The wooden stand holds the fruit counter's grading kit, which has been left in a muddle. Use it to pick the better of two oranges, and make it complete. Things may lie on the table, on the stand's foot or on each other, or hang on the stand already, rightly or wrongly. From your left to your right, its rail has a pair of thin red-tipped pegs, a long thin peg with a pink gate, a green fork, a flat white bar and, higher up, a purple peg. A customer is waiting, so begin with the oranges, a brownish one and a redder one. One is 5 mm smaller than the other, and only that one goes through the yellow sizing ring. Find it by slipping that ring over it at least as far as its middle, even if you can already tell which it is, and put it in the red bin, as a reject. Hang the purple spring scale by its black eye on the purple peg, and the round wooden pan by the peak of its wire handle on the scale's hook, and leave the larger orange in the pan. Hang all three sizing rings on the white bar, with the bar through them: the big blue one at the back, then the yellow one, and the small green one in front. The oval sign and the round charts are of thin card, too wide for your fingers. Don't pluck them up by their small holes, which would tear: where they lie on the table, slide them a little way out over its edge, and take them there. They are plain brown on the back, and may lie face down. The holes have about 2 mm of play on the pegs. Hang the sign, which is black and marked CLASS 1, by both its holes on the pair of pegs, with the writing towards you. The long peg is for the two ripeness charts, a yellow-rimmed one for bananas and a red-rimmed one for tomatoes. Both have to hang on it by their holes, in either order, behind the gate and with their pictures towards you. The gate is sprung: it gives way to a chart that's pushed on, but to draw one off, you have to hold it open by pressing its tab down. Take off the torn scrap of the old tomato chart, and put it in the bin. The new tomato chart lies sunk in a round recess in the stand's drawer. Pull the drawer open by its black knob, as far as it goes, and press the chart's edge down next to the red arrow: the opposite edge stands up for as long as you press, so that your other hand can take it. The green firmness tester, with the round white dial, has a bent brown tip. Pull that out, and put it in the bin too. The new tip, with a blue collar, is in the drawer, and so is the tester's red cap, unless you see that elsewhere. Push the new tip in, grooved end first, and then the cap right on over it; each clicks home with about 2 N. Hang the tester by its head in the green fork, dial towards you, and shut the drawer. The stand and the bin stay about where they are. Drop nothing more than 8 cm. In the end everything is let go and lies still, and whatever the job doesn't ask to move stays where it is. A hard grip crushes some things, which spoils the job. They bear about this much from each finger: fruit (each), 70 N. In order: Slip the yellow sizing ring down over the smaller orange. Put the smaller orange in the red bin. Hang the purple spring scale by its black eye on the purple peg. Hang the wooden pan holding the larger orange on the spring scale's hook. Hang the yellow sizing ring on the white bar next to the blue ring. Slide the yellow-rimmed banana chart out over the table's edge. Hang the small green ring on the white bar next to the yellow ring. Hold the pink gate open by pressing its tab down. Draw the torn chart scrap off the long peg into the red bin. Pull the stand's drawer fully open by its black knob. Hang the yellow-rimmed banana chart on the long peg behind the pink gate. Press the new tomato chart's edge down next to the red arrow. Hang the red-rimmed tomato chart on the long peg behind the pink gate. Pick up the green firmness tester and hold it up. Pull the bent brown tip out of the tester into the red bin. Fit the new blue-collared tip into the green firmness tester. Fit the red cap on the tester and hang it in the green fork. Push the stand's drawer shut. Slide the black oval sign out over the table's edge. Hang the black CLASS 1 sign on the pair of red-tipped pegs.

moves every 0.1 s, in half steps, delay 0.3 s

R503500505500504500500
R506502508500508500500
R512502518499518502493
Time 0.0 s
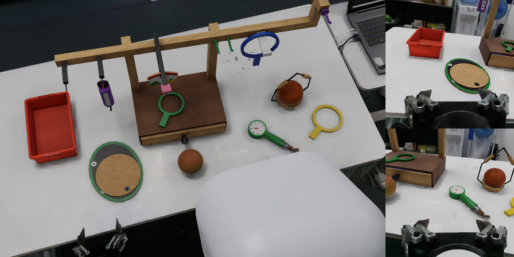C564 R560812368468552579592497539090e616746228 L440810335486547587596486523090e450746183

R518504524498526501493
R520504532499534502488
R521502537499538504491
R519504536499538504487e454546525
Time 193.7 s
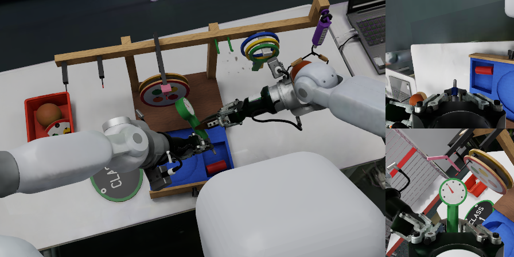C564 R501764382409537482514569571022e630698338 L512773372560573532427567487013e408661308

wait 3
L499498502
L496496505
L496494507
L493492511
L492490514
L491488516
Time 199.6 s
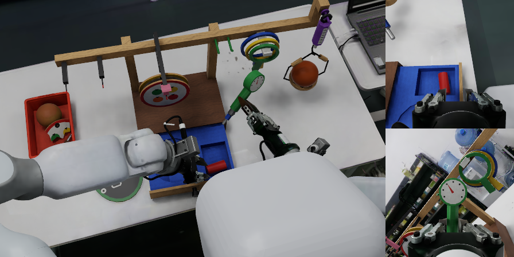C564 R531766403450508586555580524022e643713315 L511803367548586518522508403033e408690316

L496510515496492499500e515488512
R498502499497502503490 L499510512494492498500e519486515
R500500500499502502490 L493510517496492501500
R498500499499502502490 L493508519496492501500
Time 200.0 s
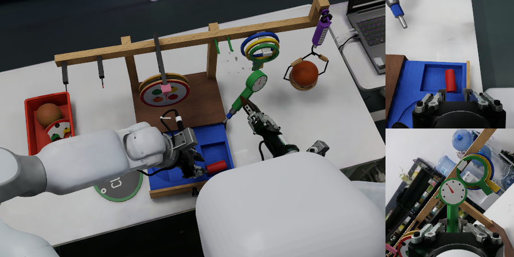C564 R532766404453508588555581522022e643717312 L510805371548586516528503404033e409691317

L495506509
Re500510494 L499502502
Re500508494
R499502498
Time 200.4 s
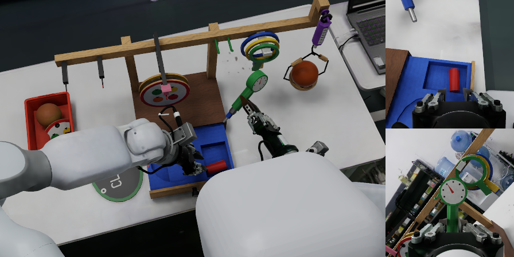C564 R532766404454508588554581521022e643719311 L509806373547587516532500405033e412690319

hold
hold
hold
hold
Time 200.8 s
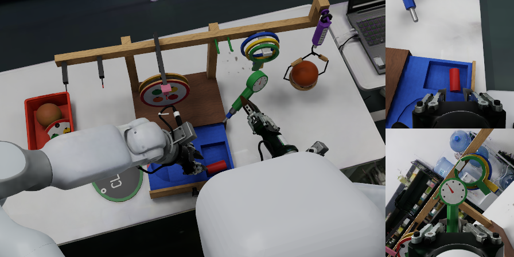C564 R532766404454508588554582521022e643720311 L509807373547587516533500405033e412690319

L504506501
L508512502
L515526506
L521534508501498498500
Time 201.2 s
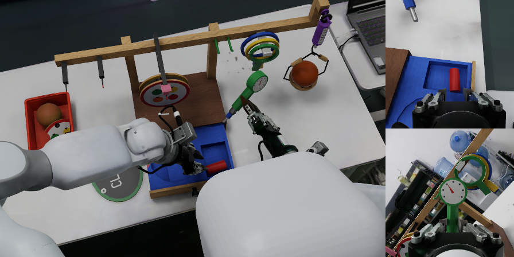C564 R532766404454508589554582521022e643720311 L509807373547587516533500406033e412690319

L521536506
L517530505e526510518
L513524506e524504517
L505518505
